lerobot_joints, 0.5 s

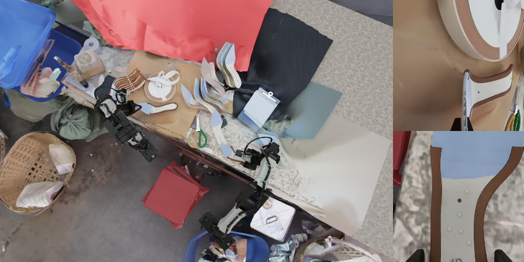R joints 14 133 101 -67 -30 -107, 372 -133 19, -25 45 -86, 88 48 -1, 58. L joints 88 83 41 -60 45 30, 126 477 79, 70 -16 -70, 60 -40 69, 2. Camera 75 -70 1344, 15 17 -97, 74 -67 0
{"right_j1.pos": 13.7, "right_j2.pos": 133.1, "right_j3.pos": 100.8, "right_j4.pos": -67.0, "right_j5.pos": -29.6, "right_j6.pos": -107.2, "right_grip.pos": 62, "left_j1.pos": 87.7, "left_j2.pos": 82.6, "left_j3.pos": 41.1, "left_j4.pos": -59.6, "left_j5.pos": 44.9, "left_j6.pos": 30.2, "left_grip.pos": 2}

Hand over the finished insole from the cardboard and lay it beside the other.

{"right_j1.pos": 11.6, "right_j2.pos": 132.6, "right_j3.pos": 107.8, "right_j4.pos": -75.6, "right_j5.pos": -28.8, "right_j6.pos": -109.7, "right_grip.pos": 62, "left_j1.pos": 70.4, "left_j2.pos": 69.3, "left_j3.pos": 42.8, "left_j4.pos": -69.7, "left_j5.pos": 48.5, "left_j6.pos": 20.4, "left_grip.pos": 0}
